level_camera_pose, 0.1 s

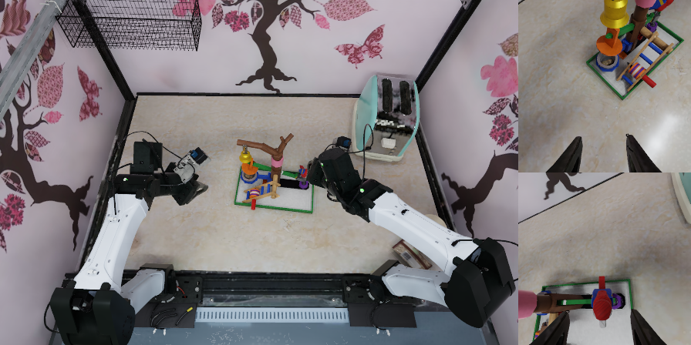R 179 751 436, -15 66 73, 93 35 -12, 57. L -165 738 380, 51 74 43, 64 0 -77, 41. Camera 918, 0 87 49, 100 0 0
R545688359485566573593535488057 L459684345551574543564500423041

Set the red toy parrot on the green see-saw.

R546684357484566573593535489058 L459684345551575543564500423041
